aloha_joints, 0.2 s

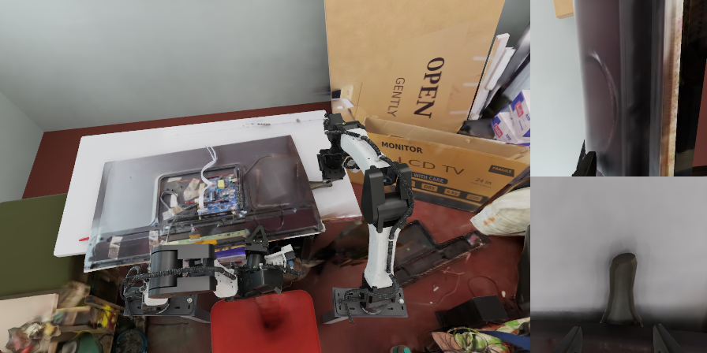R joints 11 123 98 -65 -9 93, 400 -206 60, -3 15 -99, -99 -14 1, 53. L joints -83 113 33 41 -73 50, 198 12 60, 98 -11 -18, -18 -1 -98, 36. Camera -107 -21 985, 48 2 -88, 1 -100 -2
[-1.454, 1.975, 0.572, 0.716, -1.278, 0.870, 0.39, 0.191, 2.151, 1.719, -1.139, -0.152, 1.629, 0.56]

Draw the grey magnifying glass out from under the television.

[-1.433, 1.747, 0.638, 0.462, -1.266, 0.905, 0.00, 0.191, 2.151, 1.719, -1.139, -0.152, 1.629, 0.55]
